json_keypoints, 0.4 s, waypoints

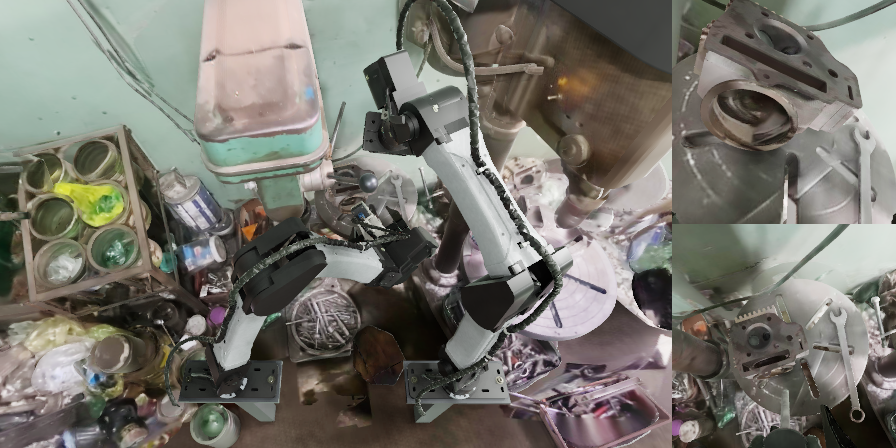R 360 -85 305, 67 8 -74, -3 -99 -13, 19. L 347 -73 50, 92 21 -32, 34 -84 42, 93. Camera -184 -11 817, 56 3 -83, 1 -100 -3
{"right": {"points": [280.6, -95.1, 394.0, 361.0, -66.2, 307.5, 360.0, -104.6, 302.4]}, "left": {"points": [236.2, -98.2, 88.5, 366.1, -120.0, 73.5, 327.7, -25.3, 26.1]}}

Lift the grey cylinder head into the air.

{"right": {"points": [282.4, -96.1, 393.7, 363.2, -81.8, 305.5, 361.8, -101.7, 303.4]}, "left": {"points": [261.7, -105.9, 53.6, 392.3, -106.5, 30.2, 341.4, -6.2, 17.5]}}
